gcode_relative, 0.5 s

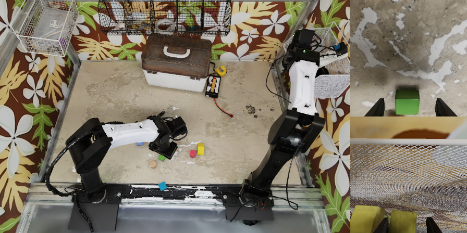R 398 -564 304, 8 -89 -45, -100 -10 1, 43. L 177 39 32, -1 0 -100, -44 -90 0, 53. Camera -134 -34 925, 48 3 -87, 2 -100 -2

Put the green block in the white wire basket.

T1 G91 G1 X0.0 Y0.0 Z0.0 A0.0 B0.0 C0.0 S44.2
T2 G91 G1 X-0.6 Y0.5 Z-9.2 A0.0 B0.0 C0.0 S53.6
